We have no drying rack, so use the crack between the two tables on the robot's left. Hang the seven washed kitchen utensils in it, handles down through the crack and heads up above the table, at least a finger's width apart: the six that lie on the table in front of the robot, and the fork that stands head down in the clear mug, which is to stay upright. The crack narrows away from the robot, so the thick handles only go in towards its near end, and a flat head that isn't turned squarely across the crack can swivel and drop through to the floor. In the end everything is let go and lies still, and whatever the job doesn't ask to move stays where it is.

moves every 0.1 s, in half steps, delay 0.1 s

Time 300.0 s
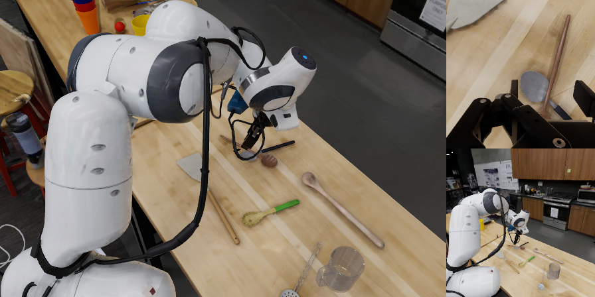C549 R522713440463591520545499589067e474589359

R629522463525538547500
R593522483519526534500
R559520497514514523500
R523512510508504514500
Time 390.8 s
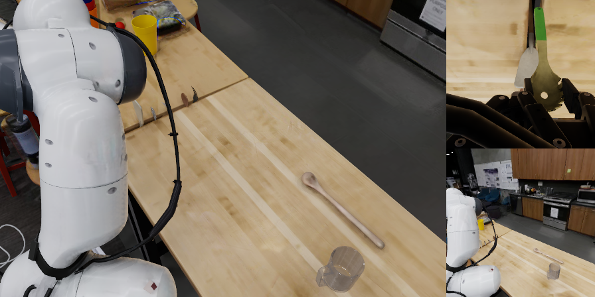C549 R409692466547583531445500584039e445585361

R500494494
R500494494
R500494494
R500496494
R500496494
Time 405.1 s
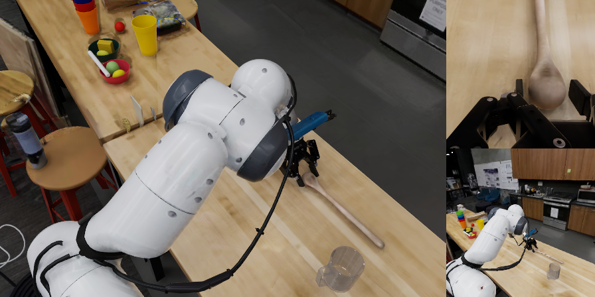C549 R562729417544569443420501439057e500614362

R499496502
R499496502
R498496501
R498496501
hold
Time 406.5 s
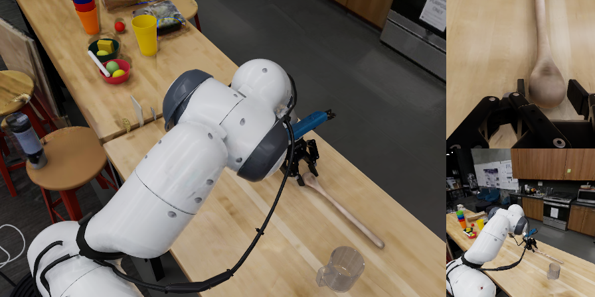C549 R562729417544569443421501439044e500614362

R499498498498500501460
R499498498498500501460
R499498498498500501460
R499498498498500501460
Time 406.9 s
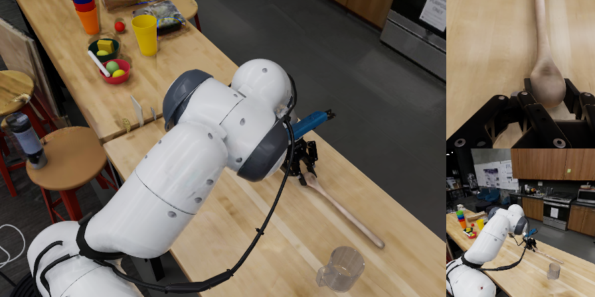C549 R562729417544569443421501439040e500614362

hold
hold
hold
hold
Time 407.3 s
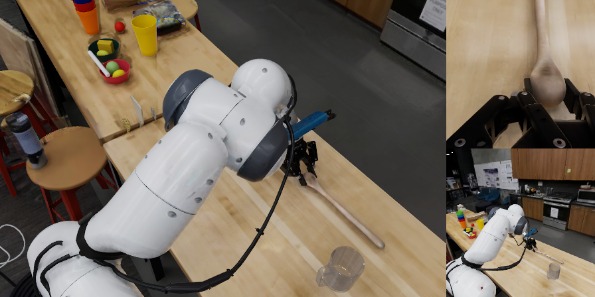C549 R562728417544569443420500439040e500613361

R501494502
R501488502
R499462502
R497436503503500503490
R479400508510506508490
R461372508516510514490
R435348511527518522490
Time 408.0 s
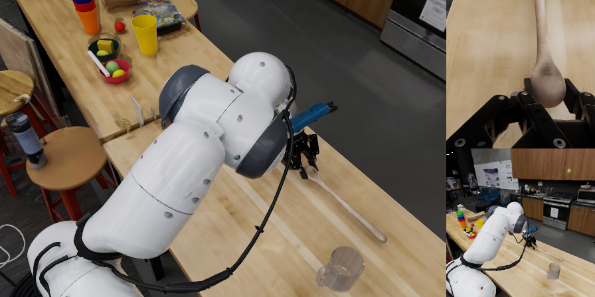C549 R561718419542572444419501441040e498607358

R414334513536522526490
R400332514540528526490
R392334514542530526490
R386344516544532524490
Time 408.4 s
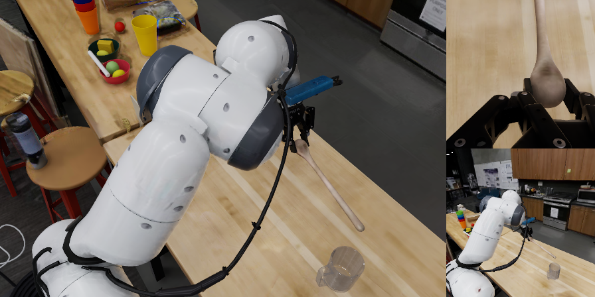C549 R548693424525585454412500452040e492592349

R381352519545534521490
R372364526546538517490
R368376533547544512490
R357396538545550507490
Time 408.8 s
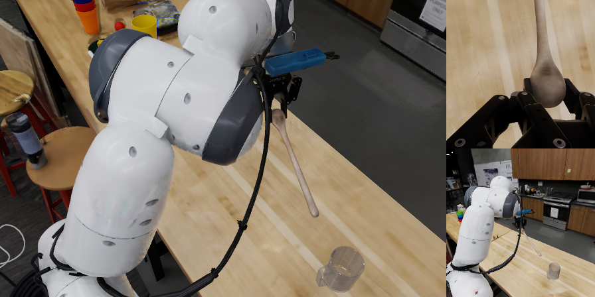C549 R528670428507595471406497467040e482578339

R350412542542554503490
R338438545539558500490
R332458547534562497490
R329478548530564496490
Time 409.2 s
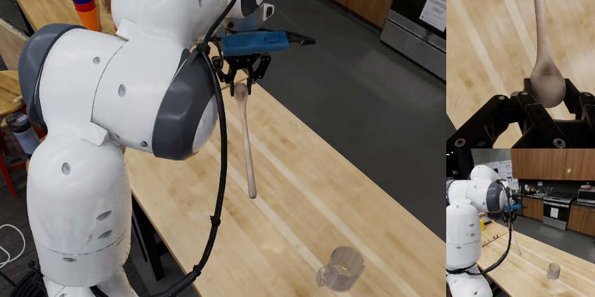C549 R503658436499599488400498491040e468570332

R327490550528566495490
R326496555525566493490
R327498557525568493490
R327502559529568492490
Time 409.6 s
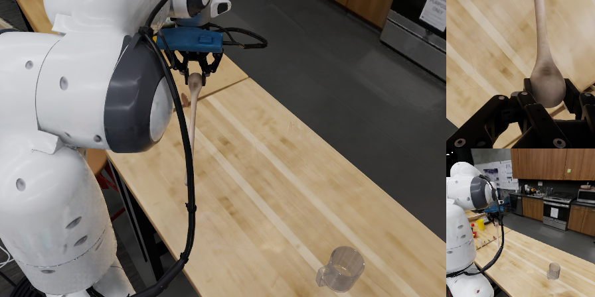C549 R475658443500600498402501520040e457567328

R328506561531566492490
R336510560536564486490
R344512560538562481490
R354510560542558478490
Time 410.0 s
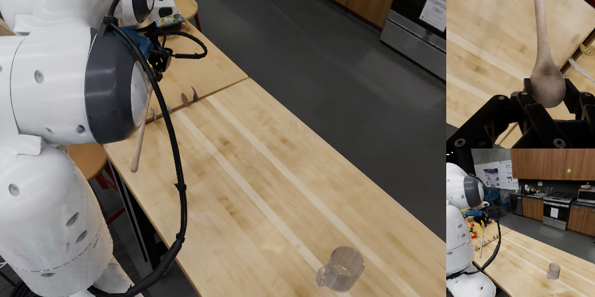C549 R448660450509599510412503548040e451567327

R359506561545556475490
R362498564549552472490
R361494568550550470490
R362488572551546468490
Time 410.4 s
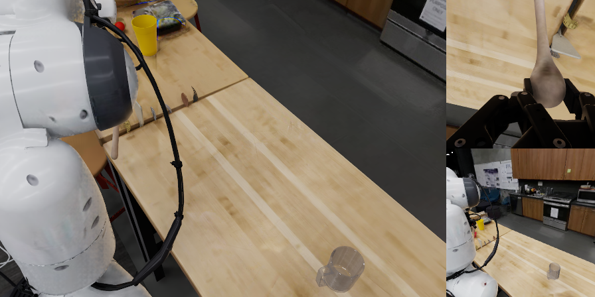C549 R428660455532591527427506568040e448568332

R366486571547546467490
R397504565537538476490
R427526559527530485490
R463536549513520494490
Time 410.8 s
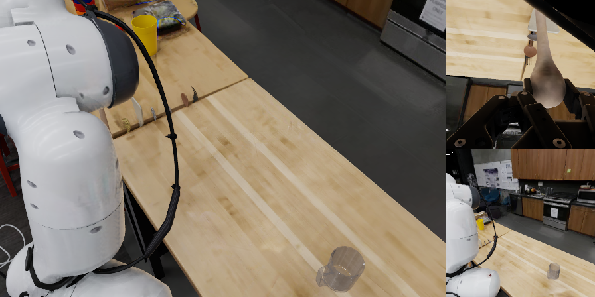C549 R410658460553576538440503580040e447573343

R486536541506514500490
R497522534503508503490
R497508528503506503490
R495500520505506503490
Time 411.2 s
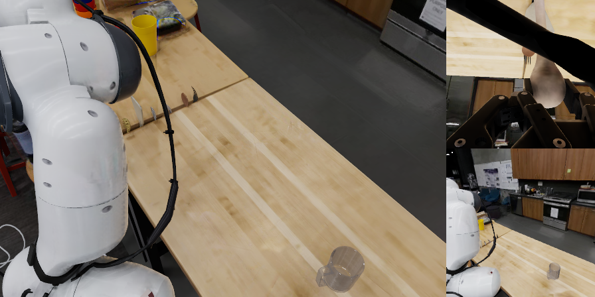C549 R410663463556575537443502582040e446577350

R492498517505504503490
R492500517503504503490
R494500516
R495502514
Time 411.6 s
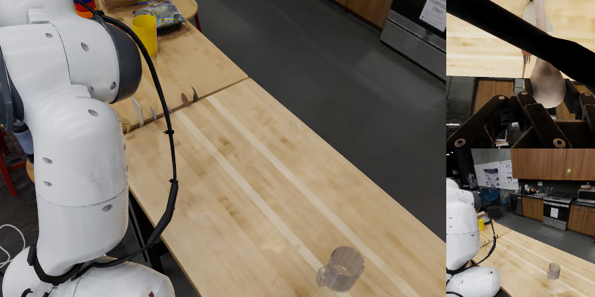C549 R409662464555575537443501582040e446578351

R496504509
R497504505
hold
hold
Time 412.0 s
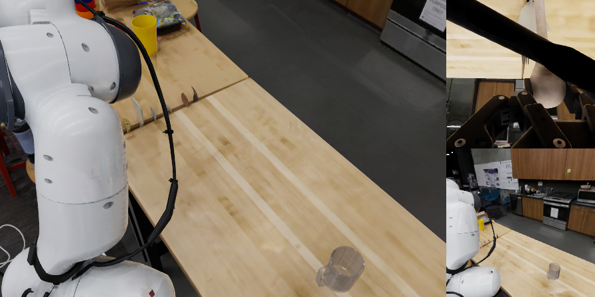C549 R409663465555575537445500583040e446578352

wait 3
R502500499
R500502500
R500506500502500499490
R498512501
R498520501
R498528501
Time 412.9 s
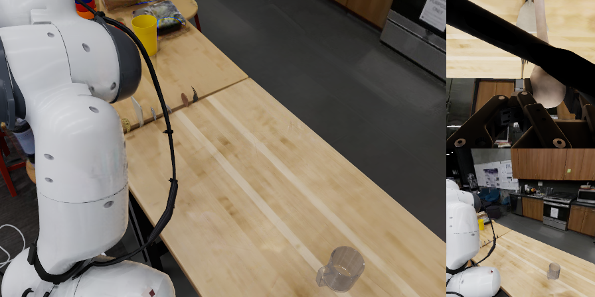C549 R408663465555575537445500583040e445579353

R500532500
R500532500
R498536501
R498540501
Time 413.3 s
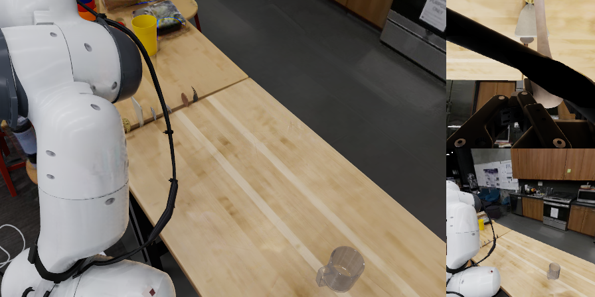C549 R408667466556574536445500584040e445580355

R496552501
R494562502
R493572504
R491578506
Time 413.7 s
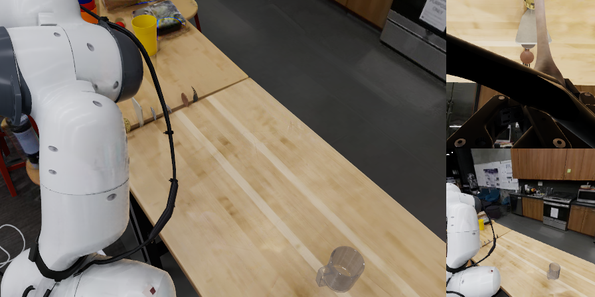C549 R409674466557574536446501584040e445583358

R491584506503496505490
R491586506503496505490
R493590504502496506490
R490594503502496506490
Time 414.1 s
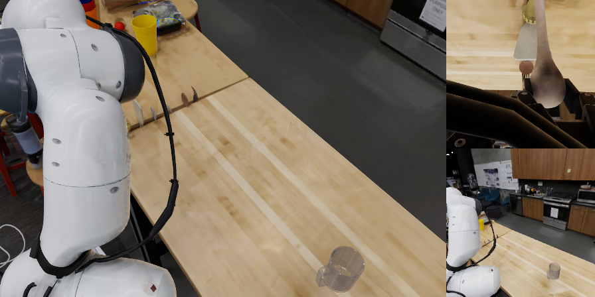C549 R409685466557573536446501584040e444587362

R490596503502498506490
R490598501502498506490
R490598501502496506490
R490598503500496506490
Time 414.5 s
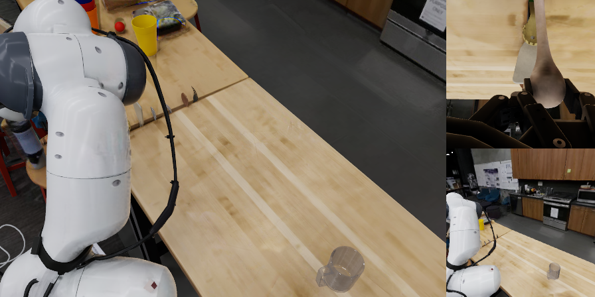C549 R409699466558573537446501584040e443592367

R490596503500496506490
R489596505500498506490
R489588505502498506490
R487582506502498508490
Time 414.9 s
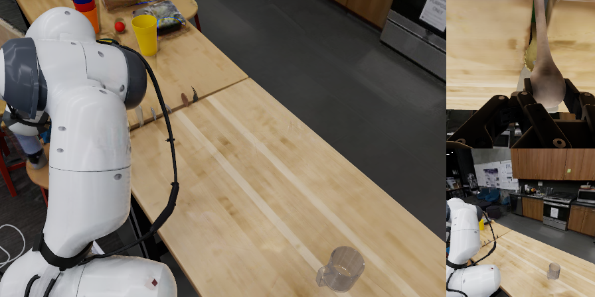C549 R409712466558573537445501584040e442598371

R488570503500498508490
R492558500500498508490
R494546500500498508490
R493538498500498508490
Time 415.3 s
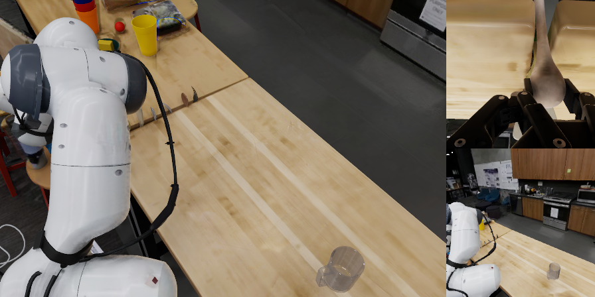C549 R409721465558573537446501584040e441602374

R491528498500498508490
R489522499500498506490
R489516499500498506490
R492514500500498506490
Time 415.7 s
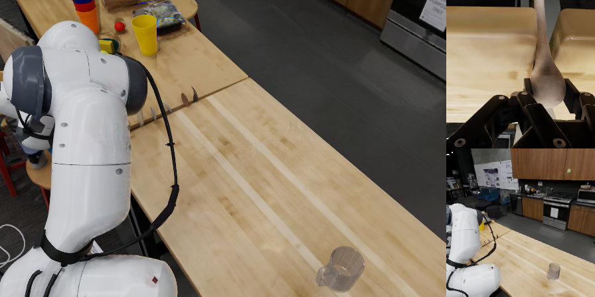C549 R409723465558573537445501584040e441603375

R492512500500498506490
R492510500500498506490
R492510500500498506490
R492510500500498506490
R494510500500498506490
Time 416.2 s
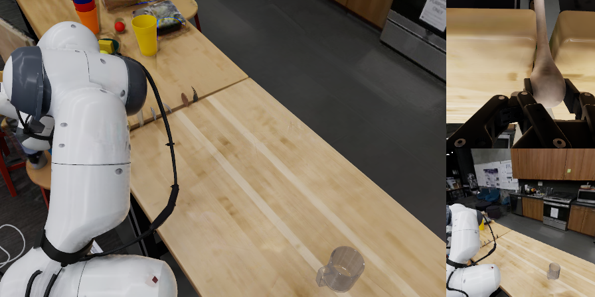C549 R409724465557573537445500584040e441604375

R495506497
R493504498
R493502498
R493502498
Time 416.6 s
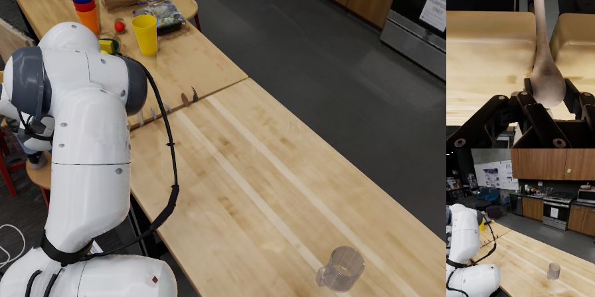C549 R409725465557574537445500584040e441604375

R493502498
R493502498
R493502498
R493502498
R493502498
R493502498
R493502498501500504540
R493502498501500504540
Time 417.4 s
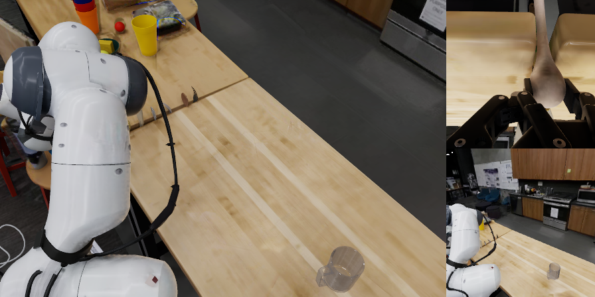C549 R409725465556574537445500584040e441604375

R493502498499498502540
R501498498499500498536
R504496493499500496527
R502494491499500496517
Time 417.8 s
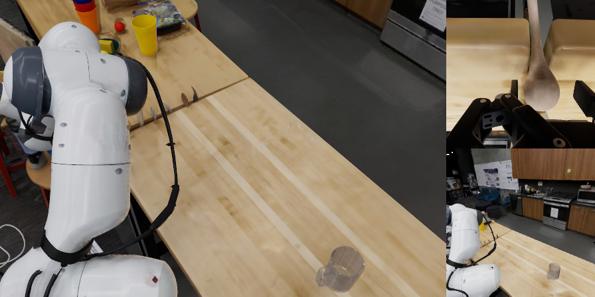C549 R407725466554575538444498583076e441604375

R489486482499500496508
R475478476
R460464465
R451452455
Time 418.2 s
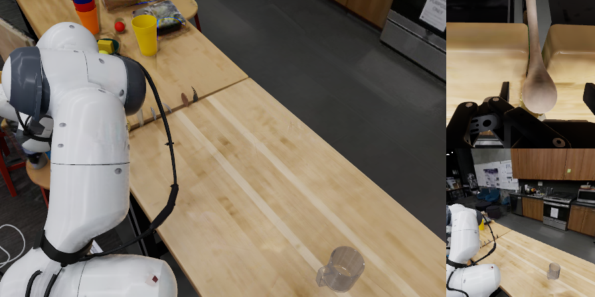C549 R404725464553575539443497582084e439603374

R453426448497504497500
R459404447496506499500
R478370456489506507500
R496344464483504515500
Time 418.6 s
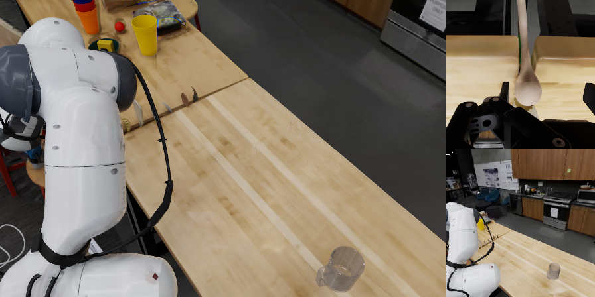C549 R394716459550578538444495583084e439598370

R538330479474502526500
R572326489468498534500
R608340502464496543500
R633356508462496545500
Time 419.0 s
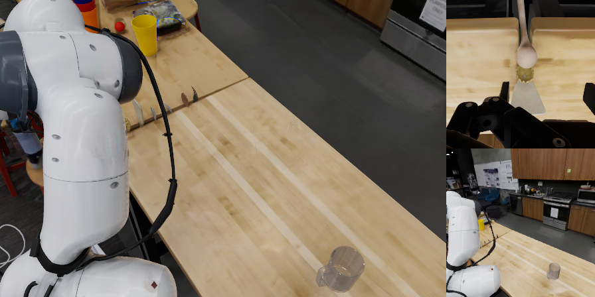C549 R398692460537589527447497585084e446586361

R630378507464494543500
R615396504467494540500
R574428497475492530500
R540450494481492522500
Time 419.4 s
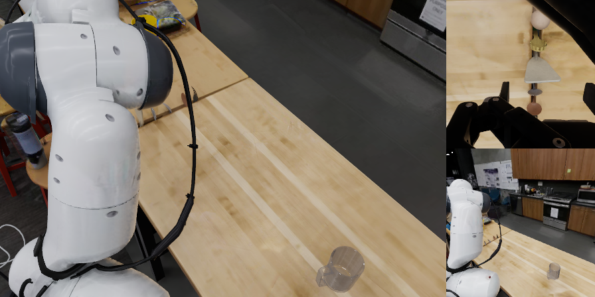C549 R418675464517598513448497586084e457579352

R510474485485492512500
R497486480487492506500
R494490477488494503500
R496492478490494501500
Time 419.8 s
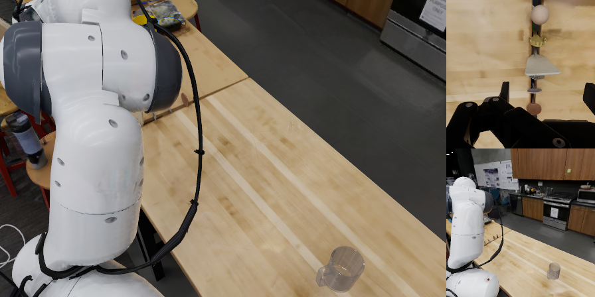C549 R420672465512599512447496585084e459578351

R499492480490494501500
R501492479490494501500
R504492482492496500500
R503494489494498500500
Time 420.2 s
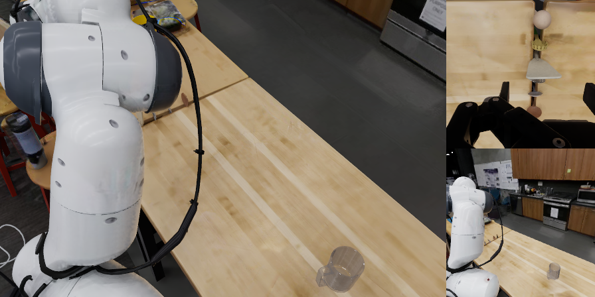C549 R419672463511599509446499584084e459578351

R505496495
hold
hold
hold
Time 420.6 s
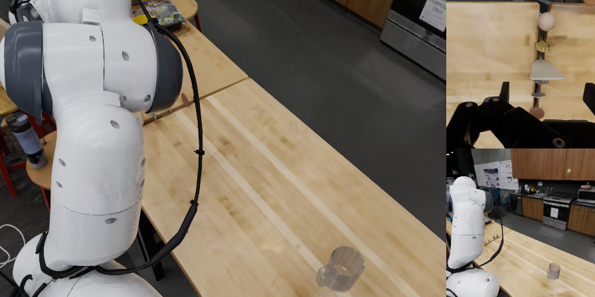C549 R420671462511599507445500584084e459578350

hold
hold
hold
hold
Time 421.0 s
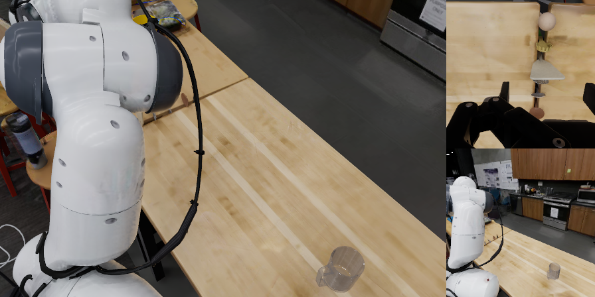C549 R420671462511599507445500584084e459578350

hold
hold
hold
hold
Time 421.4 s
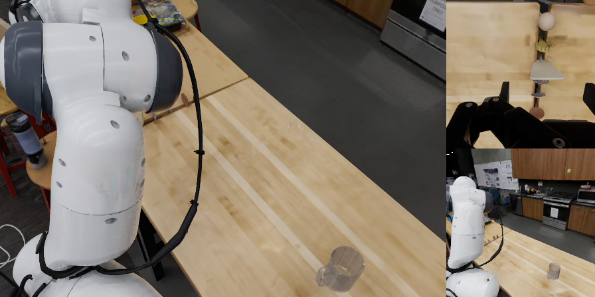C549 R420671462511599507445500584084e459578350

hold
hold
hold
hold
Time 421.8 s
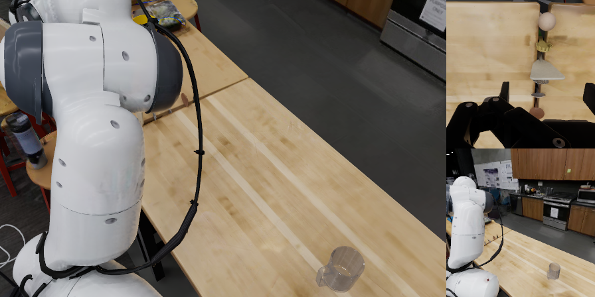C549 R420671462511599507445500584084e459578350

done
